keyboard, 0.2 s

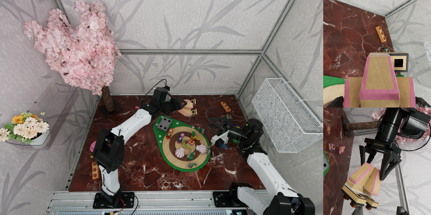R 239 611 418, -86 4 51, 3 -99 14, 36. L 109 643 558, 76 44 47, 60 -76 -25, 72. Camera 882, 0 77 64, 100 0 0

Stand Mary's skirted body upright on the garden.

R> d11 r6 w17 k5 e7 L> a15 f10 w15 e2 j12 x40
